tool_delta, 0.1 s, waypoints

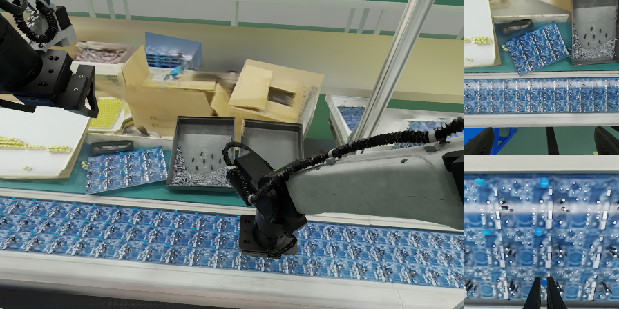R 80 511 295, -1 98 20, 100 2 -7, 6. L -247 226 355, 4 89 46, 100 0 -8, 94. Camera 527, 3 66 75, 100 -4 0

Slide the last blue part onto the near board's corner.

R504496497502506500495 L500500500
